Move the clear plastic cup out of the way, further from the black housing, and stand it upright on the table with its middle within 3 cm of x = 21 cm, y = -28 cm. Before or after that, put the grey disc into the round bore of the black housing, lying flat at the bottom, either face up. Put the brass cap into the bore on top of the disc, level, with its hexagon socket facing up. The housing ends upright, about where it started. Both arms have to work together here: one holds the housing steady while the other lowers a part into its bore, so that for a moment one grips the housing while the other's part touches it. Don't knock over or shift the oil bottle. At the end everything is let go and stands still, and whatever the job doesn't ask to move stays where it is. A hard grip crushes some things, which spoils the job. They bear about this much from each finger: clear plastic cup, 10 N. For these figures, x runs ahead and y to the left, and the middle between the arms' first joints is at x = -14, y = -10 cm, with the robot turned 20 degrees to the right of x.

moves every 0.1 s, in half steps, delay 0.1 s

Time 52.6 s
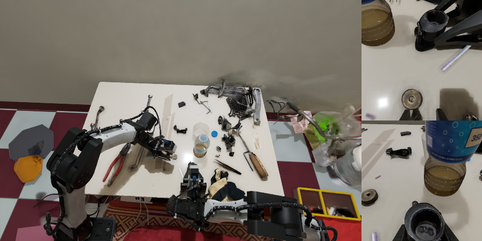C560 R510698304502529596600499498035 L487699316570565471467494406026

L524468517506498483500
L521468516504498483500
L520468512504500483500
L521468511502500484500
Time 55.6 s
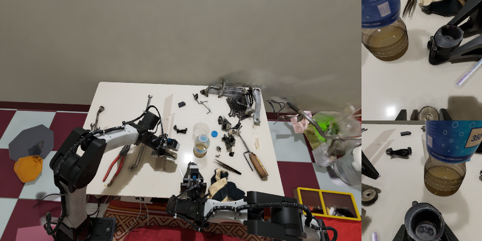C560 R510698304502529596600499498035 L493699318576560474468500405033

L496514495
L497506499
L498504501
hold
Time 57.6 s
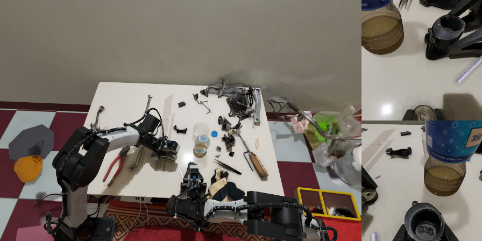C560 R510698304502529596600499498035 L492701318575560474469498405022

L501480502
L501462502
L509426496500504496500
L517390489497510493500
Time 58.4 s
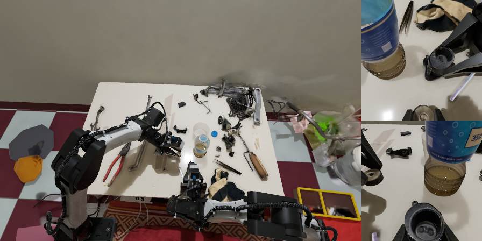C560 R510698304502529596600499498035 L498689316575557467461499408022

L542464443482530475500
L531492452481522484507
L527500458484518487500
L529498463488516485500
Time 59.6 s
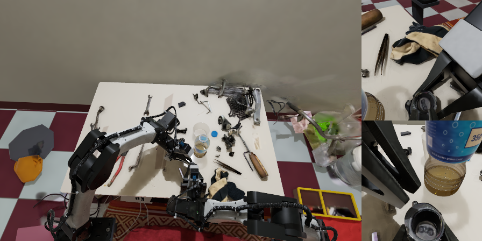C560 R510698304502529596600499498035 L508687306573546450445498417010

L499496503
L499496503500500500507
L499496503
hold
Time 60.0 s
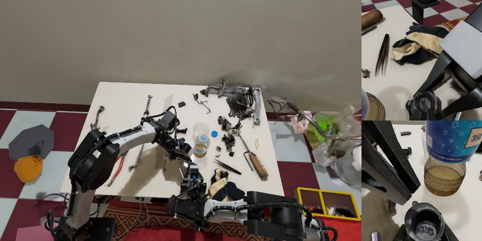C560 R510698304502529596600499498035 L508686306573546450444498417007

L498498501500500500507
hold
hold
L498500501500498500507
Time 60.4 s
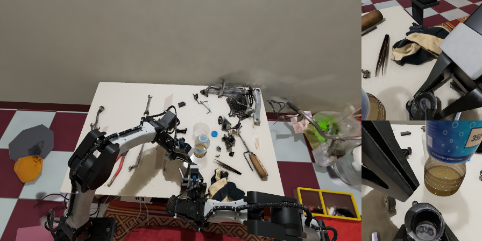C560 R510698304502529596600499498035 L508686306573546450444498417004

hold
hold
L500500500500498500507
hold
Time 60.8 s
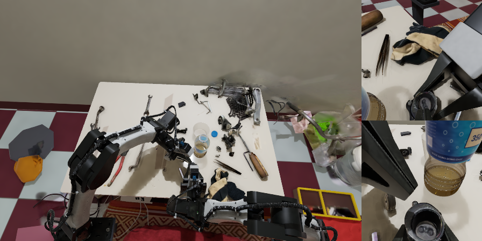C560 R510698304502529596600499498035 L508686306573546450444498417001

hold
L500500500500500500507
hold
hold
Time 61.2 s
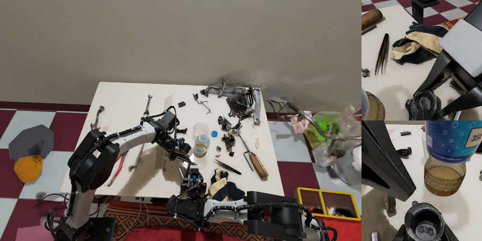C560 R510698304502529596600499498035 L508686306573546450444498417000

hold
L500478500500496500536
L499458503500494500536
L493446505501480502520
L490434508503466503500
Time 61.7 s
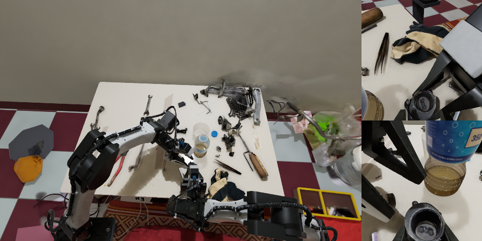C560 R510698304502529596600499498035 L507685306574547452447496415035

L486444514506456504500
L493456526508450503500
L498474535508446503500
L499486537508442505500
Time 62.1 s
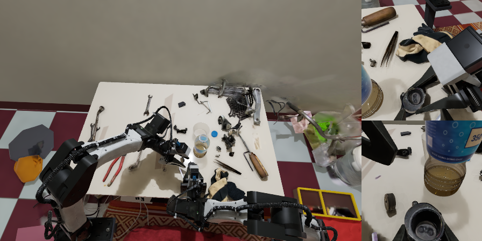C560 R510698304502529596600499498035 L503680305580551468467492406035

L500488539510442505500
L502484540511442502500
L505482541513442501500
L506486538515444501500
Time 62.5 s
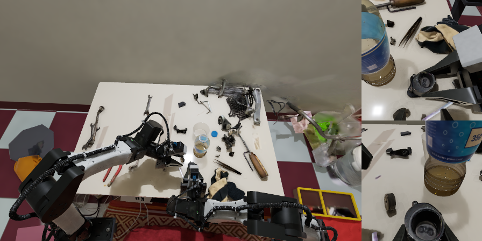C560 R510698304502529596600499498035 L499683307581557488492491401035

L506490538515442501500
L504494539515442501500
L509500539516448498500
L513500540516456496500
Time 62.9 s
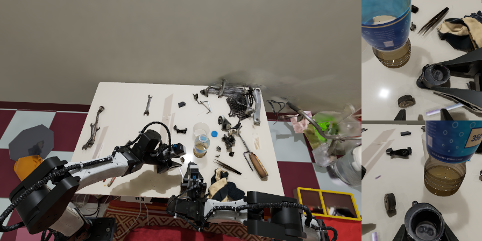C560 R510698304502529596600499498035 L497688308576564511520492402035

L516496541517466494500
L516496537517472494500
L515498528513480495500
L514506520511486496500
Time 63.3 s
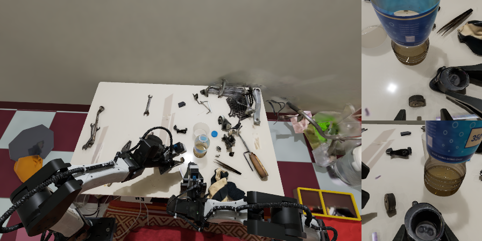C560 R510698304502529596600499498035 L498689312574563524534496406035

L515512516509492496500
L516514513509494496500
L517516511507496495500
L519512510509498495500
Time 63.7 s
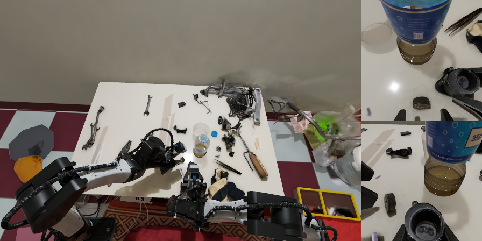C560 R510698304502529596600499498035 L498692313573563526537497407035

L516506509509498495500
L516498507509498495500
L514494508509498495500
L516494507509498496500
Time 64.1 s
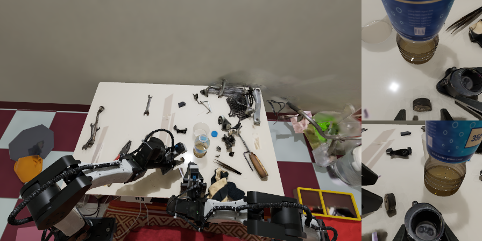C560 R510698304502529596600499498035 L498693313573563527537496407035

L513496506509500496500
L511498506507500497500
L507498506
L504498505
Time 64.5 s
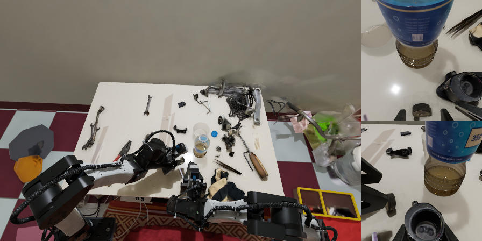C560 R510698304502529596600499498035 L500693314574561529537499407035

L503498501
hold
hold
hold
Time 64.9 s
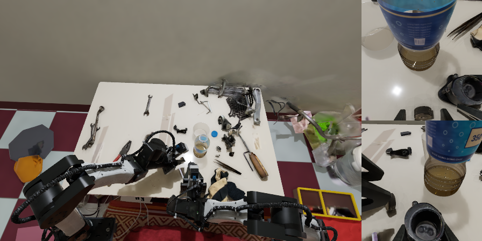C560 R510698304502529596600499498035 L500692314574560530538500407035

hold
L499502498500500500495
L499500498498500501495
L500500500498500501494
L498500501500500500494
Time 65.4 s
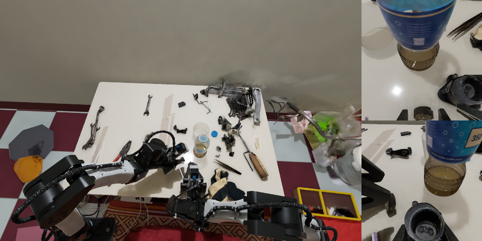C560 R510698304502529596600499498035 L500692314574560530537500407030

L498500501500500500494
L498500501500500500494
L500500500500500500494
L500500500498500501494
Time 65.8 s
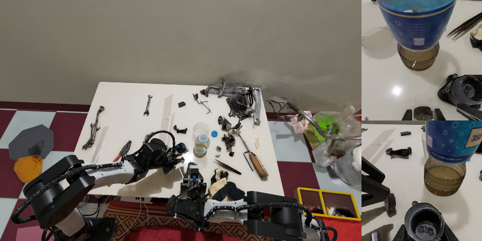C560 R510698304502529596600499498035 L500692314574560530537500407020

L500500500500500500494
L500500500500500500494
L500500500500500500494
L500500500500500500495
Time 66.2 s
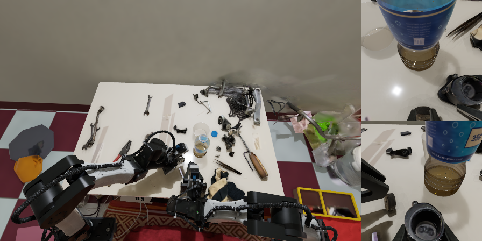C560 R510698304502529596600499498035 L500692314574560530537500407012

L500500500500500500495
hold
hold
hold
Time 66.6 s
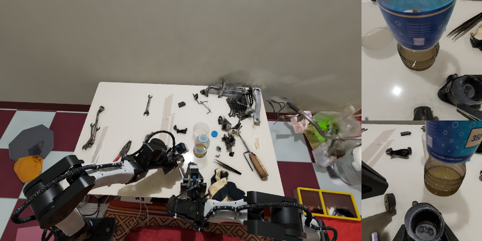C560 R510698304502529596600499498035 L500692314574560530537500407004

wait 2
L492510495498498501500
L484518491498496501500
L479528491498494501500
L483528494500492500500
L497522503503494497500
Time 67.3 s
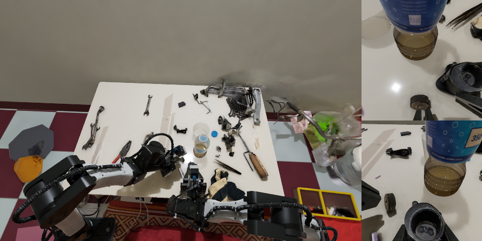C560 R510698304502529596600499498035 L497696312572563529538499408004

L507516508503494497500
L515504511504496494500
L520496512504498494500
L522488513504498494500
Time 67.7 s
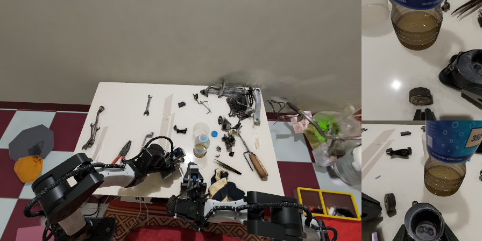C560 R510698304502529596600499498035 L497701312571563530539499408004

L524484517504498494500
L528480517504498494500
L529478519504498494500
L525476516502498495500
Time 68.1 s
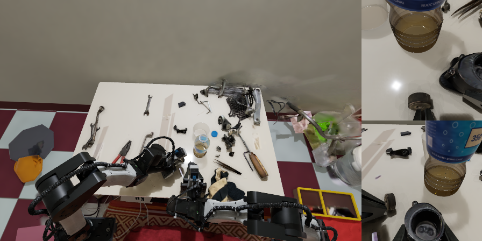C560 R510698304502529596600499498035 L499701313572563530539499408004

L523474515
L520474512
L517476511
L512480508
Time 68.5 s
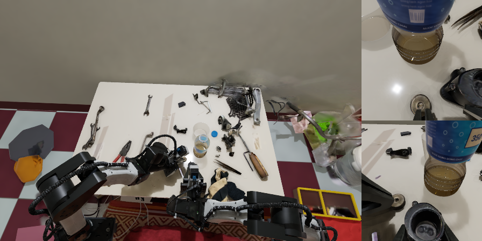C560 R510698304502529596600499498035 L501699314573562531539500408004

L509482507
L508482505
L509480507
L509480507
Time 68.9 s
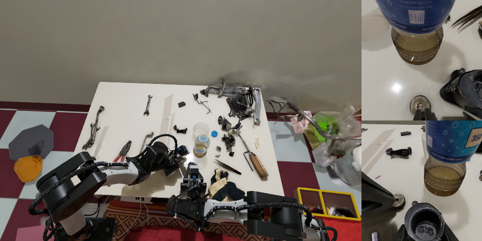C560 R510698304502529596600499498035 L501699314572562530539499408004

L511478506
L509480507
L506484504
L503486503
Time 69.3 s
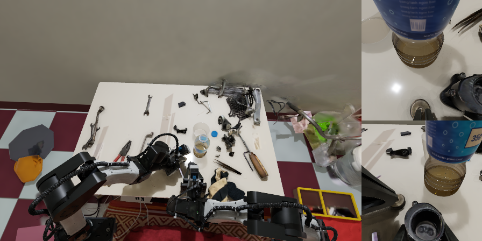C560 R510698304502529596600499498035 L502698314572562530540499408004

L501488502
L503486501
L503488501
L503494501
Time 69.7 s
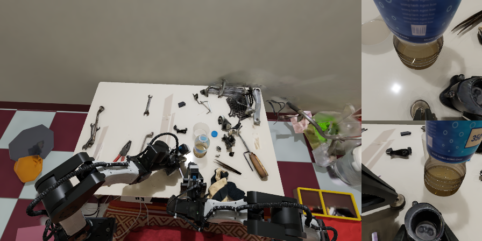C560 R510698304502529596600499498035 L502697314572562531540499408004

hold
hold
hold
L500500500502504499532
L501500502502508499532
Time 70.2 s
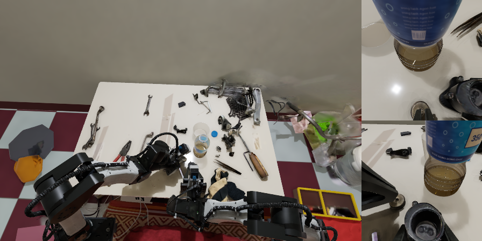C560 R510698304502529596600499498035 L502696314573561531540499408019

L501502502502516499517
L501502502502524499500
L500506496500534500500
L494512496499538503500
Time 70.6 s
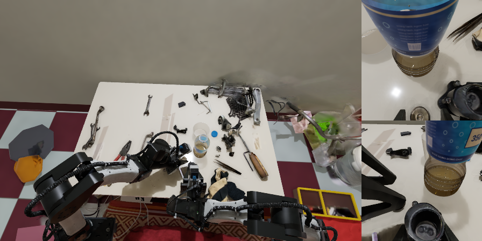C560 R510698304502529596600499498035 L504694315576559527534500406035

L494520490497542503500
L494528483496544506500
L492536479494544507500
L490544478492542507500
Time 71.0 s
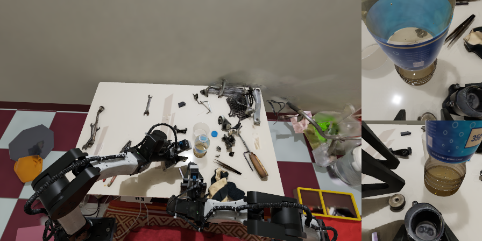C560 R510698304502529596600499498035 L504691317580558517519503402035

L487546477490534508500
L486544475490528506500
L491548476490522506500
L494552479491516504500
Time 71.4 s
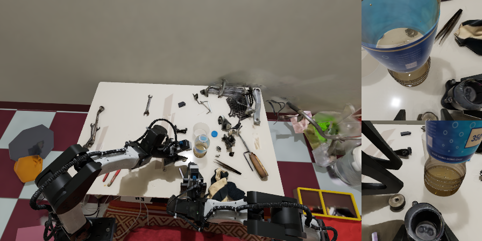C560 R510698304502529596600499498035 L504691317581559508508503400035

L495556482491512504500
L496552484491510504500
L497548486493508503500
L499544487494508502500
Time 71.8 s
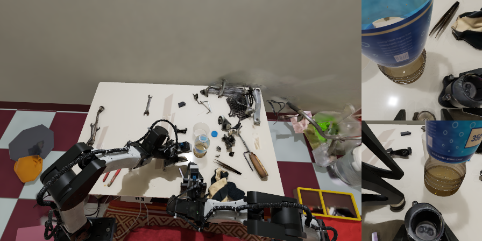C560 R510698304502529596600499498035 L504695316579561505506500400035

L500540489496508500500
L499534492497508499500
L500530494497508499500
L499526492497508499500
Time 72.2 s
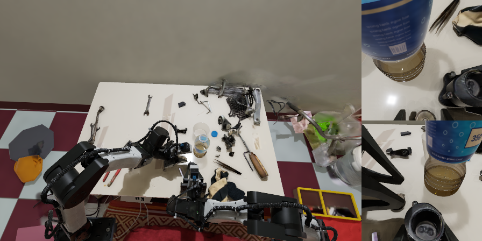C560 R510698304502529596600499498035 L504697316579561505506500400035

L499528492497508499500
L499528492497508499500
L498522490497508499500
L500510494
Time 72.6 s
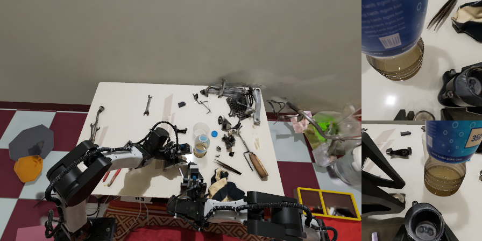C560 R510698304502529596600499498035 L504700315579561502504499400035

hold
hold
L496502501
L496504501
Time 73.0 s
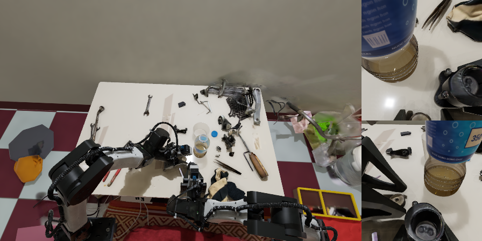C560 R510698304502529596600499498035 L505700314580560501502499400035

L496504501
L496504501
L496504501
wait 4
L497504499
L496504500
L496504500
L496504500
L495504498
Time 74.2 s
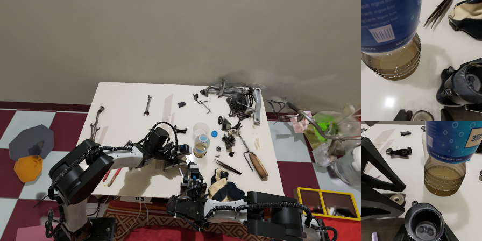C560 R510698304502529596600499498035 L504700315580560501502499400035

L497504497
L497504497
L497504497
L497504497
L497504497
L497504497
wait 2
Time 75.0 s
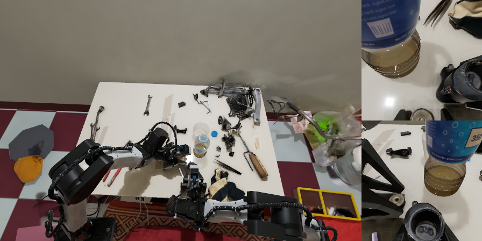C560 R510698304502529596600499498035 L504701315580560501502499400035

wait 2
L500500500500500500495
L502500499500500500495
L502500499500500500494
L500500500500500500494
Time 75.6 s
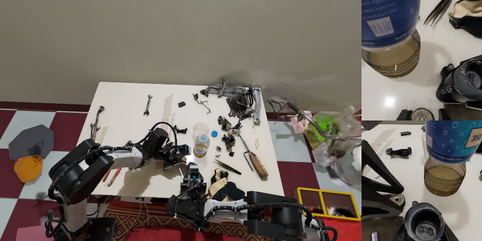C560 R510698304502529596600499498035 L504701315580560501502499400030

L500500500500500500494
L500498500500500500494
L500500500500500500494
L500500500500500500494
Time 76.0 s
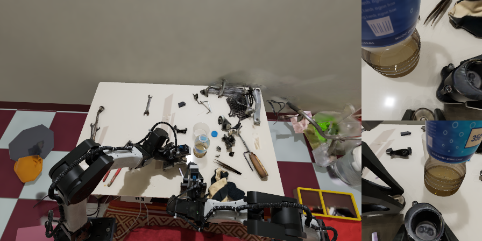C560 R510698304502529596600499498035 L504701315580560501502499400022

L500500500500500500494
L500500500500500500495
L500500500500500500495
L500482500500500500507
L500464500
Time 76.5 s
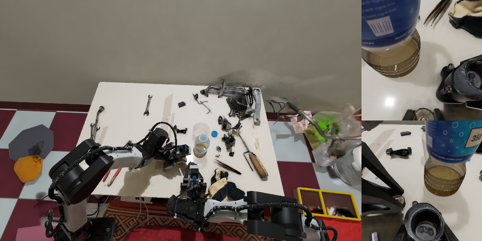C560 R510698304502529596600499498035 L504701315580560501502499400022

L502432495499506498500
L505402492498514494500
L512392487498526488500
L520394486499538481500
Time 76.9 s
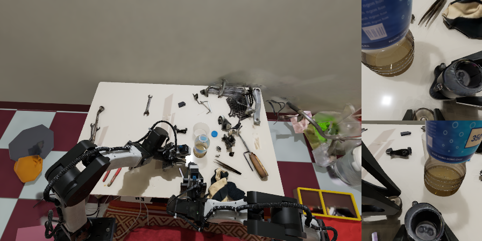C560 R510698304502529596600499498035 L504695314580560496498497400022

L518418474497544482500
L514438463494550483500
L511456457492552484500
L511470455490552485500
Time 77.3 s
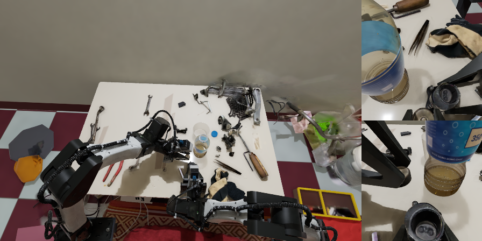C560 R510698304502529596600499498035 L508685312583552480476500403022

L507486452486552486500
L508490448484552487500
L510494449487546488500
L510498449488538490500
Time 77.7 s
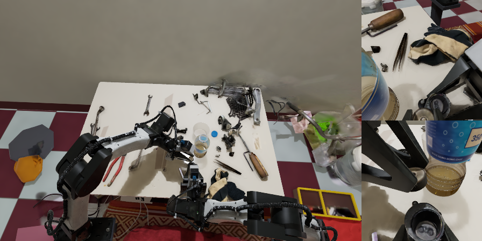C560 R510698304502529596600499498035 L511685309580545460454502411022

L508500448486530492500
L508498454485524495500
L508492460488518496500
L509490467489514498500
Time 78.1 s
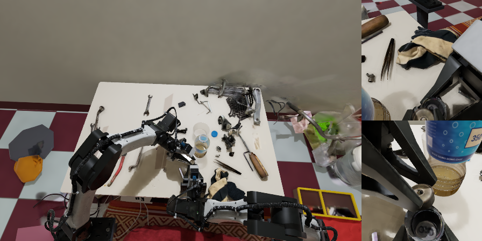C560 R510698304502529596600499498035 L511688306576541450445502417022

L508492471489510500500
L510498475490508502500
L511502472488506502500
L510496477490506502500
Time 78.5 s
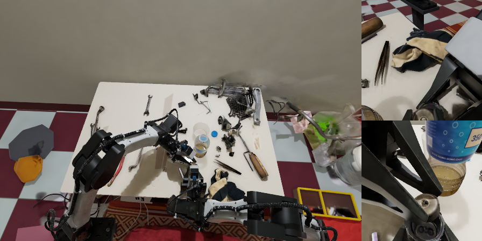C560 R510698304502529596600499498035 L512689304575541448443502418022

L509492479490504502500
L506492483490504502500
L507492484490504502500
L504492483490504502500
L507492484492502501500
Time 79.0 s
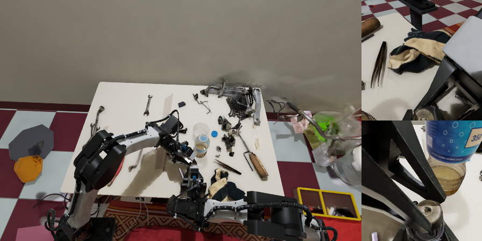C560 R510698304502529596600499498035 L513689303575540447442502419022

L506492487493502503500
L503492490493502503500
L500494496494500502500
L497496497494500502500
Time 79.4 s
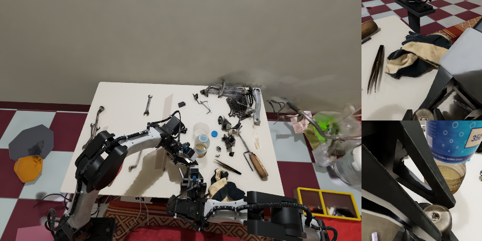C560 R510698304502529596600499498035 L514688302574539446441501420022

L495500498
L496502500
L498502501
hold
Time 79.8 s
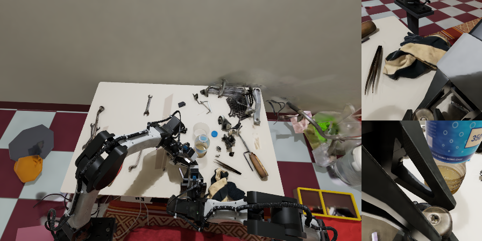C560 R510698304502529596600499498035 L513688301574538445441498420022

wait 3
L499504503501498502500
L498510505
L496514506499498503500
L496518506
L499518503499498503500
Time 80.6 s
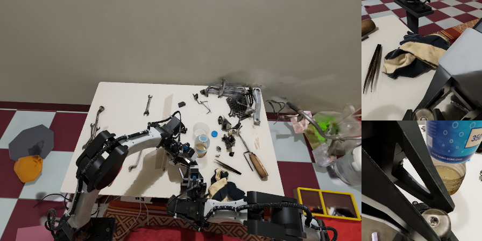C560 R510698304502529596600499498035 L513689301574538444441497420022

L499512503
L498512505
L498512505
L500512504
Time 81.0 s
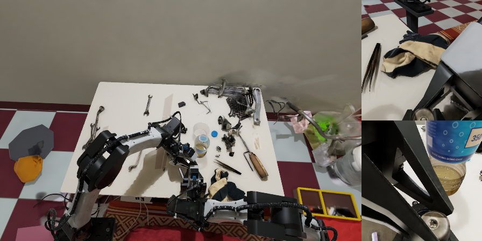C560 R510698304502529596600499498035 L513689301574538444441496420022

L499512503
L497512503
L497512503
L499512503
L497512503
L496512501
L496512501
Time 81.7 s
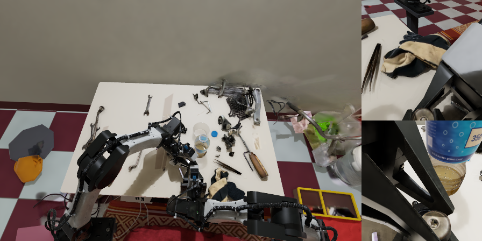C560 R510698304502529596600499498035 L513689301574538444441496419022

L496510501
L496510501
L496510501
L494510502
